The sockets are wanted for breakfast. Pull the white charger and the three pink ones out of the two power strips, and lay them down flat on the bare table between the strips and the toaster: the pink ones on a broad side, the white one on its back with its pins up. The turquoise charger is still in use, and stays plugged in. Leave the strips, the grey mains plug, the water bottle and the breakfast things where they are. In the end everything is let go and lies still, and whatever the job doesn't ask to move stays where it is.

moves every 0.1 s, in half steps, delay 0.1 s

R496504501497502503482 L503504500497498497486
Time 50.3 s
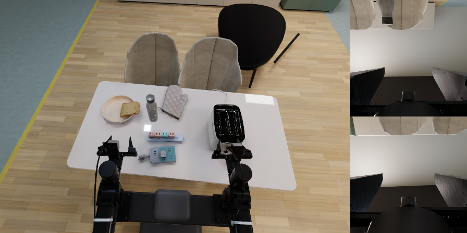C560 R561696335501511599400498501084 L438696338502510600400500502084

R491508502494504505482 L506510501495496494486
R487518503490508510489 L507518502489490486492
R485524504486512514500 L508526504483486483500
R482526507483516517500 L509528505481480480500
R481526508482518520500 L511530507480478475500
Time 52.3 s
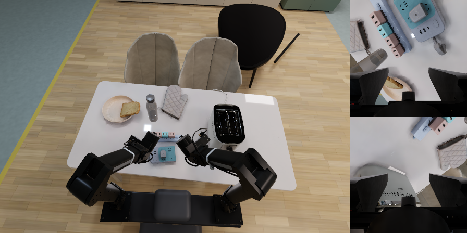C560 R519736343503587549442462572067 L467739343501590543459540418070

R422590502446536544500 L544570500455464454500
R419590502446536544500 L545572502455464454500
R420592500444536543500 L548572502456466456500
R423592498446534541500 L545570502459468459500
R428590497448532537500 L541566500461470462500
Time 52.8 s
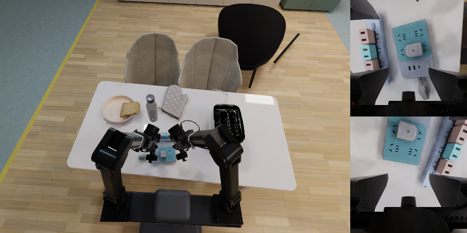C560 R498755345477596513476482595067 L479755344528595513494516401070

R441582497459526528500 L531560500472476471500
R454576494466520522500 L524556498478482479500
R477562491480512511500 L514548499487490490500
R494552489488506502500 L506540498493496498500
R504536492495504497500 L499526496
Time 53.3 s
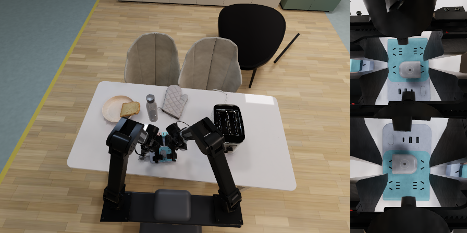C560 R488769347461592498490498599067 L485766345541591505507502400070

R505524491495502497500 L497516493
R507518489495502497500 L494512492
R510518487493502495500 L492512491
R510518487493500495500 L494512489495498504500
R510518487493500495500 L495508491
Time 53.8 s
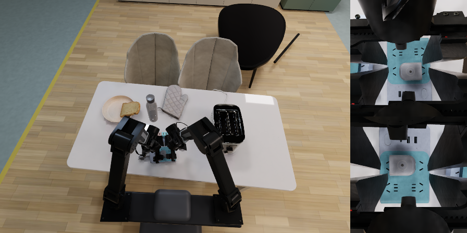C560 R487770347461592498491498600067 L485767345541591504507502400070

R507514489 L495506494
R503506495 L497504497
R503504497
hold
hold
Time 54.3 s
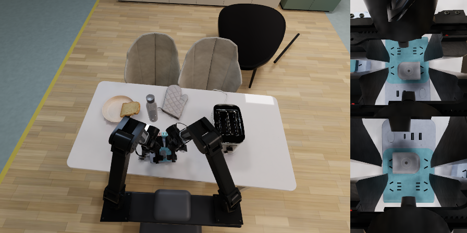C560 R488772345462593496491501600067 L485767344541591504507501400070

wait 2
R497516500 L498510501
R496530501 L497520500
R494532499 L497528503
R494524502 L498528507
R493516503 L501524507
R499516498 L502520506
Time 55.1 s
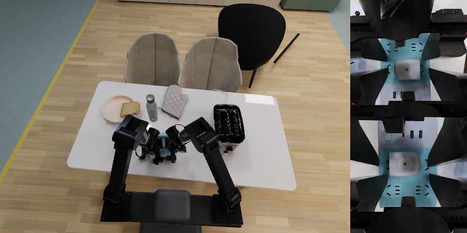C560 R487776346461592496491501600067 L484774344540592502508499400070

R513520494501502492500 L502514506
R525522493501502486500 L501508504
R529526492502502483500 L501502504
R532528492503502482500 L501500504
R532528492503502482500 L501500504502500499460
